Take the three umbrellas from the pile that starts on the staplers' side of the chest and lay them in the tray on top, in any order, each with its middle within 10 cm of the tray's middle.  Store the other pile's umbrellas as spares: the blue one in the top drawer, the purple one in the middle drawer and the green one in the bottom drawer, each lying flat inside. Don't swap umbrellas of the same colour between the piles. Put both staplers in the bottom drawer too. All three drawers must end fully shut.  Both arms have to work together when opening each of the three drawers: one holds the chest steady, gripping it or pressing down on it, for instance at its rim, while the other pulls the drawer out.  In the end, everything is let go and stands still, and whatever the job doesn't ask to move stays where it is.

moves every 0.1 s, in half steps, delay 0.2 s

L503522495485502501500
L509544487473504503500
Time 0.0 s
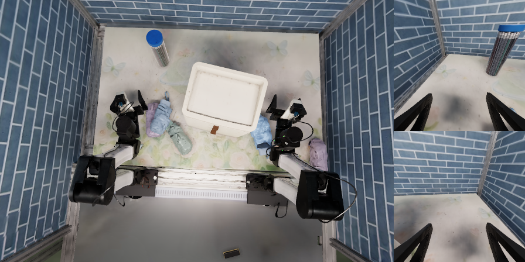C583 R593699309521511597598496480092 L426708315479518596598504521092

L516548481461508502500
L523540478457512502500
L533524478455516501500
L539516477453518501500
L543516470447518500500
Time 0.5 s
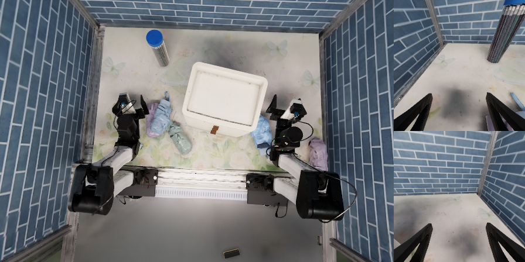C583 R593699309521511597598496480092 L427714312481535592598508517092

L540516461445518499500
L538512453443518499500
L537508446443518499500
L538502440443518499500
L539498438443518499500
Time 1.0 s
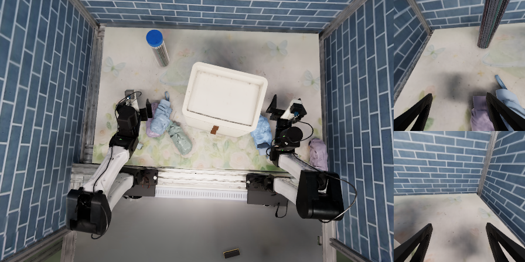C583 R593699309521511597598496480092 L435713307491558581599512503092

L535494436444516497500
L536492434445516497500
L536492434443516499500
L536494432441516498500
L534488431441516498500
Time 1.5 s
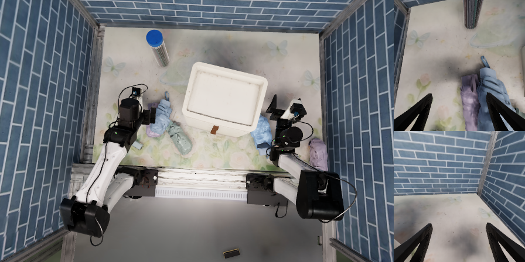C583 R593699309521511597598496480092 L443710298500581558599510486092

L530484431445514499500
L522488441457510500500
L519488447461508500500
L518488453465508499500
L520482461470508498500
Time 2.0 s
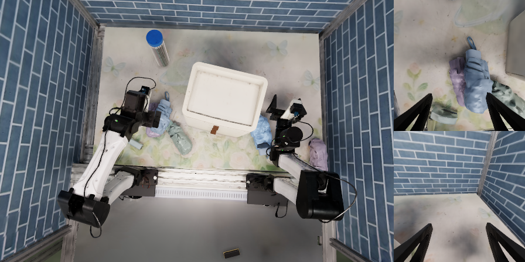C583 R593699309521511597598496480092 L448707289504594533597505475092

L517482467474506497500
L516486471478506500500
L517490475480506500500
L519490477480506498500
L514494480484504499500
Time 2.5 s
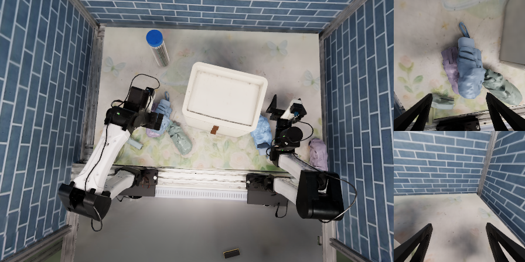C583 R593699309521511597598496480092 L451705285505598520596501471092

L511496484488504500500
L507496485492502498500
L504494489494502499500
L504492493
L502492492
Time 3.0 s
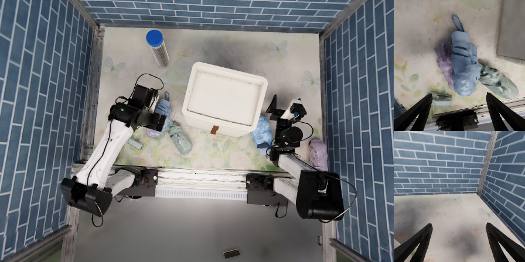C583 R593699309521511597598496480092 L453706283506599514595499469092

L502492492
L502492492
L502492492
L502492492
L503492495
L502494498
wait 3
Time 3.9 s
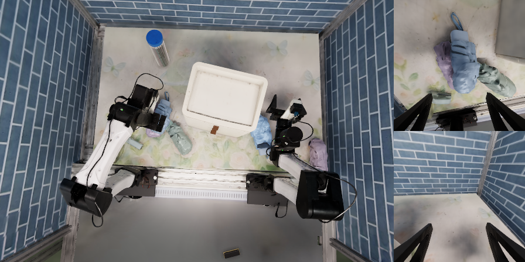C583 R593699309521511597598496480092 L454705283506599513595498469092

hold
L505506507505498497500
L507514514507498495500
L506540509507496495500
L504564503505496495500
L500578492503496496500
L499568494505496497500
L500554498507496497500
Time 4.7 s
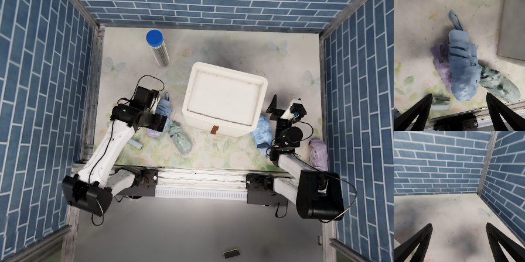C583 R593699309521511597598496480092 L454713282507599512595497469092

L502542498505496497500
L500536498
L499530494
L500530492500498500500
L498526489
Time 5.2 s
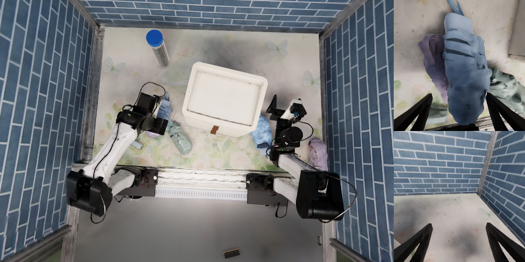C583 R593699309521511597598496480092 L454720281508599513595497469092

L499520494
L496522489498496502500
L495524487
L493526482495498503500
L493522484
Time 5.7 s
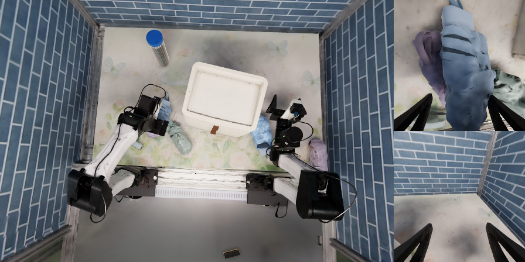C583 R593699309521511597598496480092 L454723280508599513595496470092

L496516489
L496514491
L496514491
L495514493
L493514493
L494514491
L494512491
L494512491
L494512491
L493512493
L494512491
L495510493
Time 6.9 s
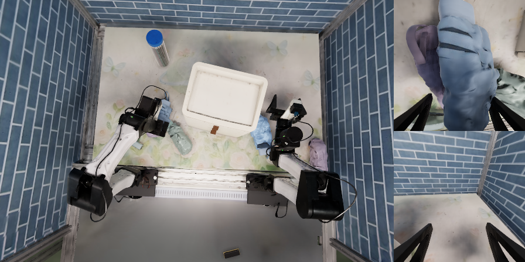C583 R593699309521511597598496480092 L454724279508599512595496469092

L495508495
L497508495
L495508495
L495508495
L495508495
L495508495
L495508495
L496506497
hold
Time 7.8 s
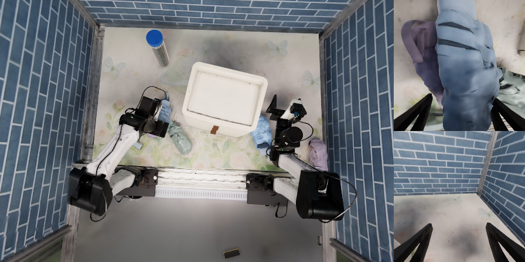C583 R593699309521511597598496480092 L453725278507599511595496470092

hold
hold
hold
L500500500500498500460
L500500500500500500460
L496502499500500500460
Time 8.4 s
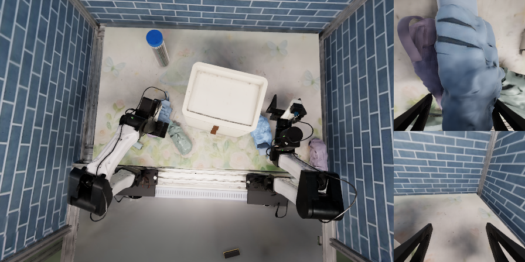C583 R593699309521511597598496480092 L454725278507599511595496470083

L501504496496500497460
L501504494496500497460
L503502495496502497460
L503502495496502497460
L503502495496502497460
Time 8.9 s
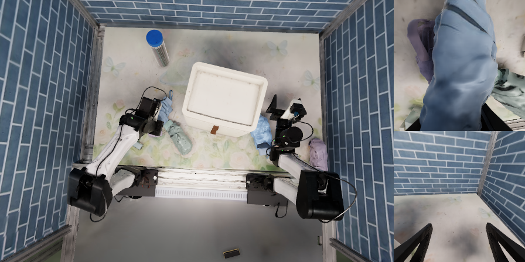C583 R593699309521511597598496480092 L453725279506599513596498471050

L500496488492502498490
L498488479490502500490
L502460482488500498490
L505432485489500496490
L514396493496500489490
L523370507507498483490
L528350504517496477490
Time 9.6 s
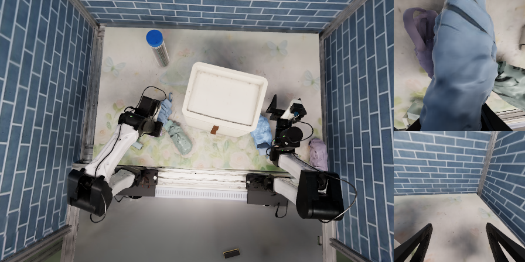C583 R593699309521511597598496480092 L453720276506600506596496471050

L530344494522494474490
L529346477520496473490
L529350469520496473490
L531352465520496473490
L532352464520494473490
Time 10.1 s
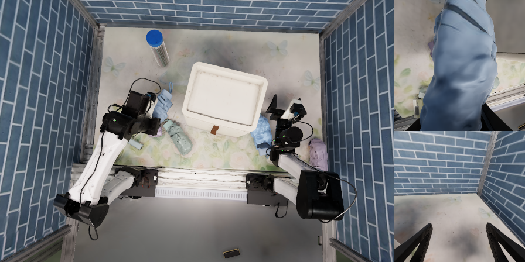C583 R593699309521511597598496480092 L458693277518597518595487472049

L540354473521494476490
L548356483523494476490
L569372504524494480490
L583388523523494486490
L589418532518492491490
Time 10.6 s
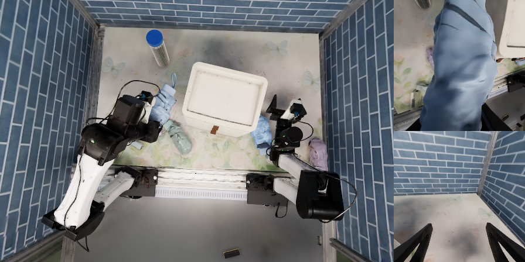C583 R593699309521511597598496480092 L466670272529591528593479471049

L585436535518490493490
L573444533517488495490
L573440525522488494490
L576434519524490491490
L575436513524492491490
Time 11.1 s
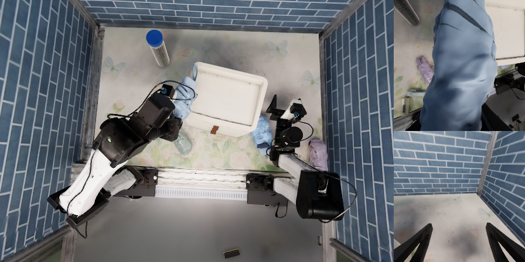C583 R593699309521511597598496480092 L484659274531589532592479468049

L574438509521492488490
L576444509521492488490
L578448506518494489490
L551456508516494489490
L552468515514494491490
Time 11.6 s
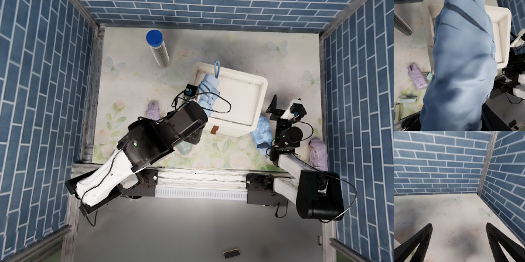C583 R593699309521511597598496480092 L503653273534587537591480465049

L556482517514494493490
L577484522514496493490
L564484519514498493490
L561492522512496492490
L556498526512494492490
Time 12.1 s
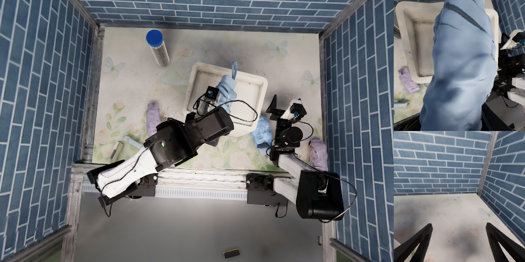C583 R593699309521511597598496480092 L515655272533587537591481463049

L571502531512494492490
L557496530512496492490
L560504526510496492490
L554508525510496492490
L554502525510496490490
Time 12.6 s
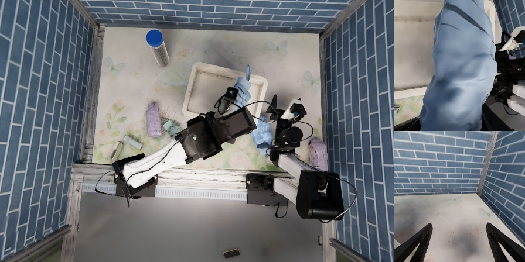C583 R593699309521511597598496480092 L527663274530589535592484464049

L548508524510494492490
L538506524508490491490
L528502522508488491490
L522490523510490490490
L522488521512490490490
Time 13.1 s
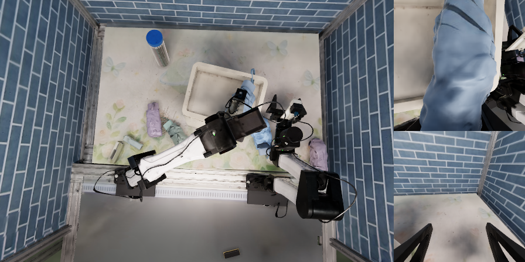C583 R593699309521511597598496480092 L532670275527590533593485466049

L522490521512488492490
L522496521511488494490
L522502521509488494490
L518506520509488496490
L519510516507490497490
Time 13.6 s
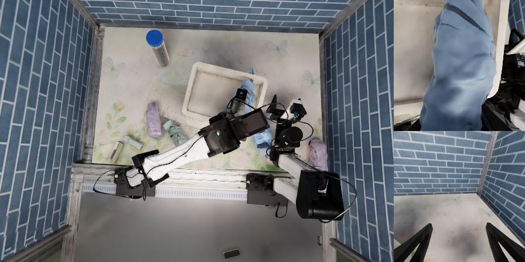C583 R593699309521511597598496480092 L534671276525590535594485470049

L522516515506492499490
L522514515506494499490
L522514515506494499490
L522514515504496499490
L522514515
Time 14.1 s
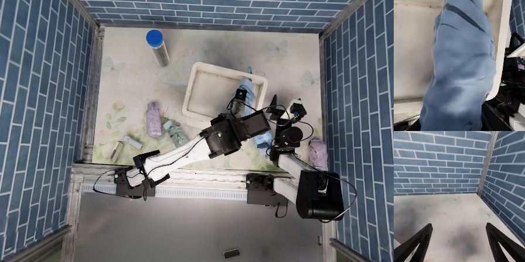C583 R593699309521511597598496480092 L534671276524589538595486473049

L522514513
L522514513
L522514515
L522514513
L522514513
L522514513
L522514513
L522514513
L522514513
L522514513505498497520
L520514512503498496520
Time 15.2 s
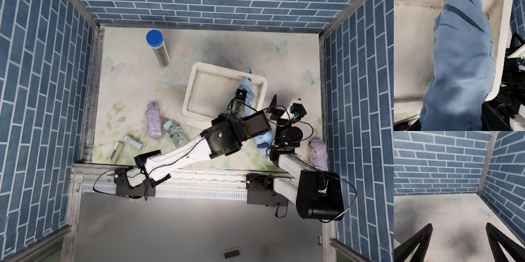C583 R593699309521511597598496480092 L534671276523589538596486474049

L520514512503498496518
L506518511
L506518511
L506518511
L502512509
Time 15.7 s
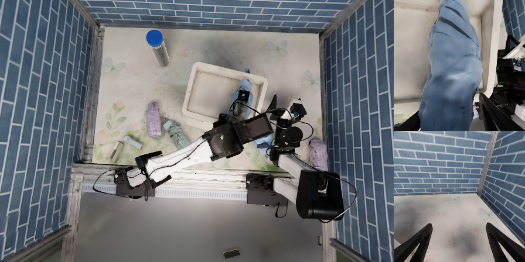C583 R593699309521511597598496480092 L537671276526588540595484473068

L501506506500500500500
L496482501503500496500
L493460495506502491500
L480440488509498485500
L469418482512492482500
L440414476510480482500
L415414469510472482500
L414430473507474487500
L409450478504470489500
L408472482504466493500
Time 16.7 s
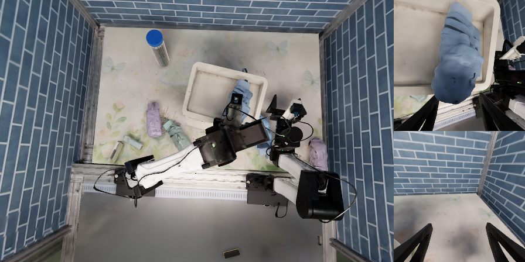C583 R593699309521511597598496480092 L531665272527586543596480480068

L401492476501464496500
L409504478501462496507
L416514479501460496507
L428520483501464496500
L435534487500464498505
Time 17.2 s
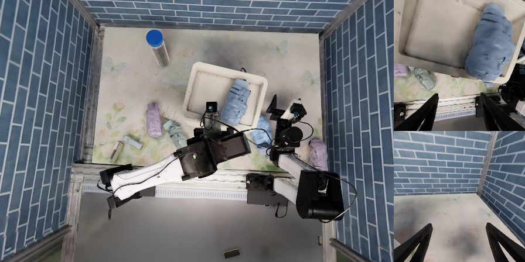C583 R593699309521511597598496480092 L516668267516587546598481502074

L439540490500462500505
L442540493502464500500
L440540494502464498505
L434540493502462498505
L432538494502462498500
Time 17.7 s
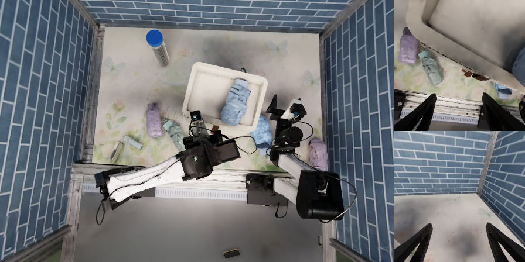C583 R593699309521511597598496480092 L507682265502590544596486523081

L431538496504462499500
L429542498504462499500
L431540498504464499500
L434542503504464499506
L442542507504466501506
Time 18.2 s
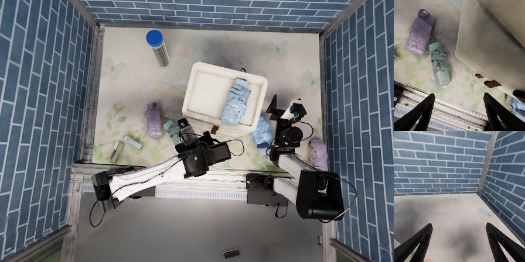C583 R593699309521511597598496480092 L497696263490590542590490543083

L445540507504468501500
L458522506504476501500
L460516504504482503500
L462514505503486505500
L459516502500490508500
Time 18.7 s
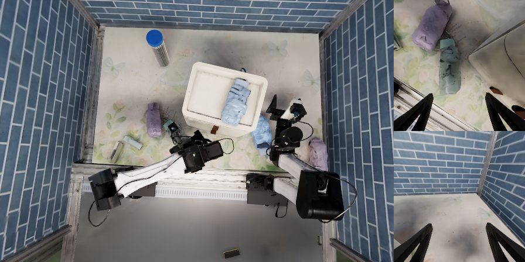C583 R593699309521511597598496480092 L491707264483590539581491558089

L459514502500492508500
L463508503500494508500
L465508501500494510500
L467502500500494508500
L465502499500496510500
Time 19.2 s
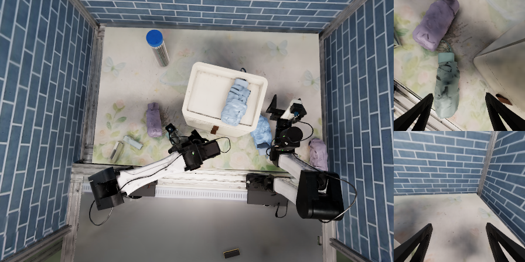C583 R593699309521511597598496480092 L488711264480590538579492561089

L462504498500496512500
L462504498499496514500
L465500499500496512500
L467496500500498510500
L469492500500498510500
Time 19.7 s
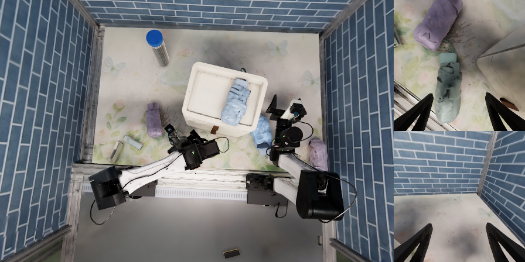C583 R593699309521511597598496480092 L487714264478590537578493562089

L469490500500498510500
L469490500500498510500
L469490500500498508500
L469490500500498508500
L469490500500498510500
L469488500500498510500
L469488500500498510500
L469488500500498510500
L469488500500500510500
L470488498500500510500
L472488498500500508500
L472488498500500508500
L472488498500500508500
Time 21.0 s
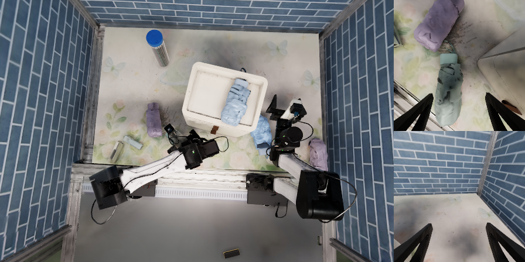C583 R593699309521511597598496480092 L486714264477590537577494563089

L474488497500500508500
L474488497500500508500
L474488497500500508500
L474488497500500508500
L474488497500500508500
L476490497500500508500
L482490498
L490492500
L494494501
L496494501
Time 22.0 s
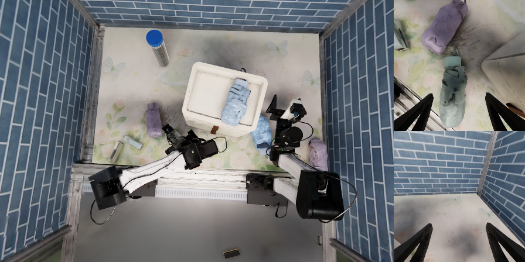C583 R593699309521511597598496480092 L483714264474589537578497563089

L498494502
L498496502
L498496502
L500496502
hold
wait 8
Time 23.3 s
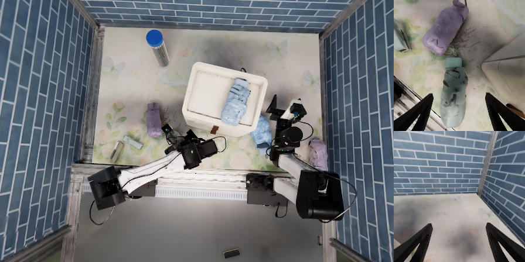C583 R593699309521511597598496480092 L483713264474589537577497563089

L505508503501504494500
L513518509504510493500
L506542509504512491500
L500562510504514493500
L498570510504512493500
L504562511504510493500
L513550515504508491500
L518532514504506491500
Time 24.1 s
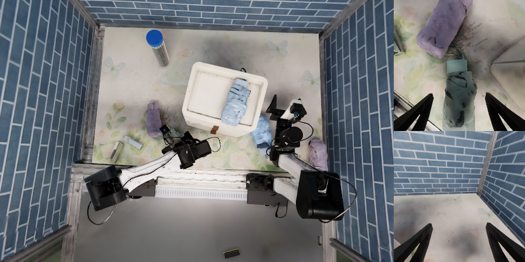C583 R593699309521511597598496480092 L478724264475589538581497559089

L514530511503504495500
L509530508
L503534505500502500500
L499534504
L501532504497502504500
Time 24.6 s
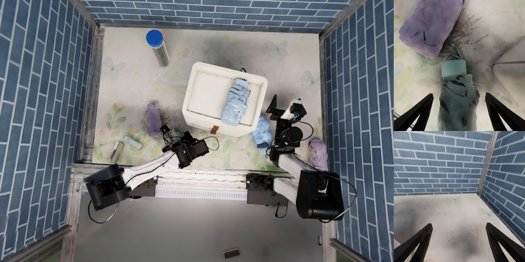C583 R593699309521511597598496480092 L479728265479589540581493558089

L504526503
L500526500
L496526499497502504500
L495526497
L500522500
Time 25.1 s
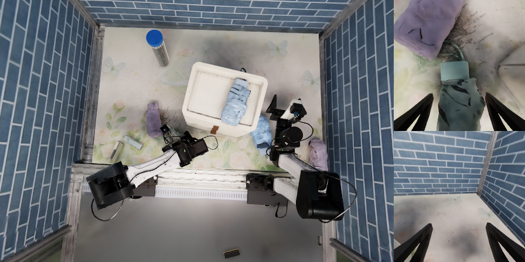C583 R593699309521511597598496480092 L478731265478589539581495558089

L502518498
L502516500
L502516498
L502516498
L502516498
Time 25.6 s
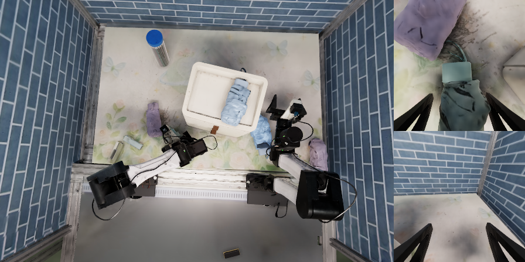C583 R593699309521511597598496480092 L477731265478589539581495558089

L502516498
L502516498
L502516498
L502516498
L500512498
L500506498
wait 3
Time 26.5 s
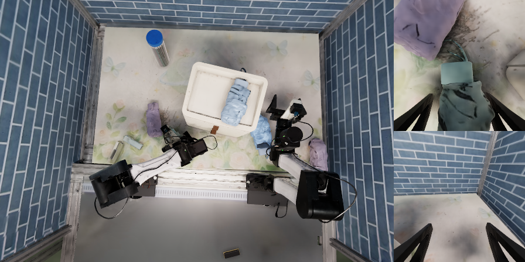C583 R593699309521511597598496480092 L477733265477589539582496557089

L502502498500500502460
L502502498500500502460
L502502498500500502460
L502500500500500500460
L502500500500500500460
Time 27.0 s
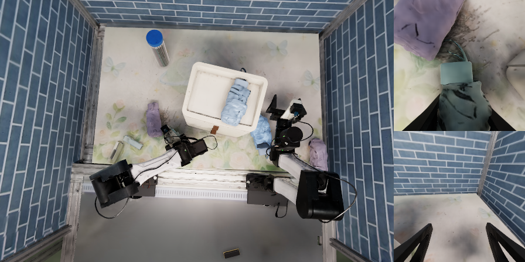C583 R593699309521511597598496480092 L477733265477589539582497557053

L502500500500500500460
L502500498500500500460
L493490495497500505490
L484480489496498509490
L485452485494502511490
L489424482494504511490
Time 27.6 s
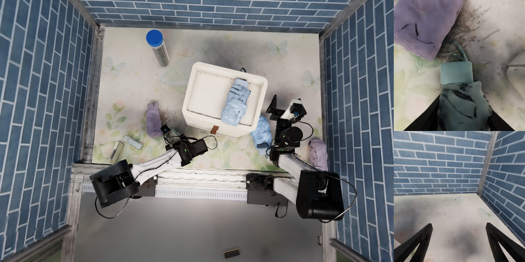C583 R593699309521511597598496480092 L477733265476589538582498557053

L513390484495512503490
L534366484496520497490
L541356478497528495490
L538356471495532497490
L533360458494538499490
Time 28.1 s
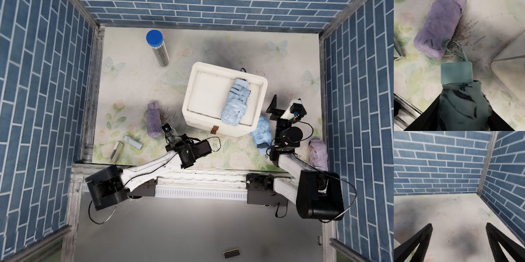C583 R593699309521511597598496480092 L482716263477589539586500551053

L530362451494540501490
L533362445494546499490
L535364446495548497490
L538364465494548491490
L540368482495548487490
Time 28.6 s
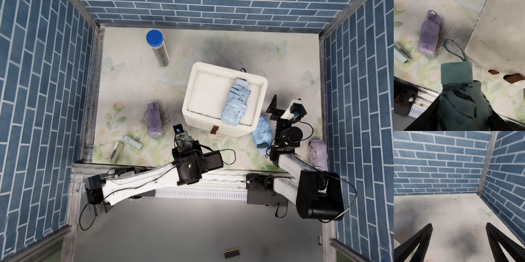C583 R593699309521511597598496480092 L493694256490590542596497529053

L537376518495542483490
L536384546498538481490
L532396576502532480490
L533400588506532479490
L534422584508532481490
